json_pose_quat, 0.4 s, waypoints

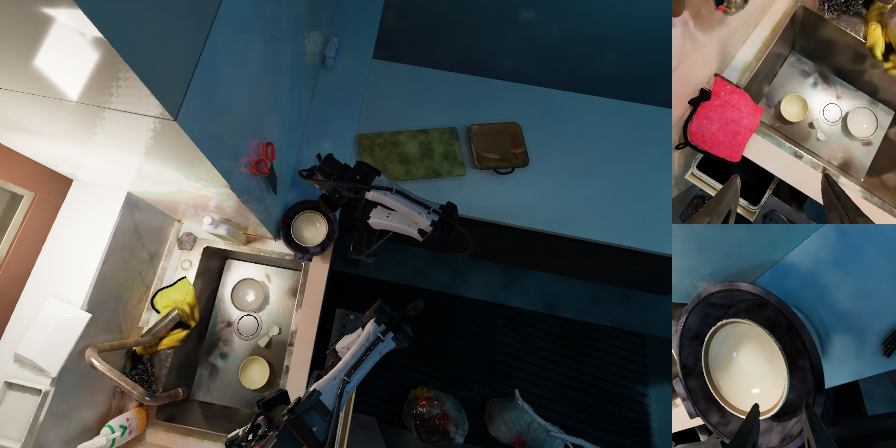R 158 -199 126, 41 18 -89, -44 -82 -37, 28. L 163 369 252, 48 24 -84, 53 -84 6, 57. Camera 55 106 1088, 6 -26 -96, -98 -21 0
{"right": {"position": [0.158, -0.199, 0.126], "rotation": [0.148, -0.937, 0.262, -0.179], "gripper": 0.028}, "left": {"position": [0.163, 0.369, 0.252], "rotation": [0.050, -0.920, -0.275, -0.275], "gripper": 0.057}}

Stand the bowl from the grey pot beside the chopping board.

{"right": {"position": [0.156, -0.197, 0.121], "rotation": [0.148, -0.936, 0.273, -0.167], "gripper": 0.027}, "left": {"position": [0.147, 0.379, 0.258], "rotation": [0.087, -0.906, -0.298, -0.289], "gripper": 0.058}}
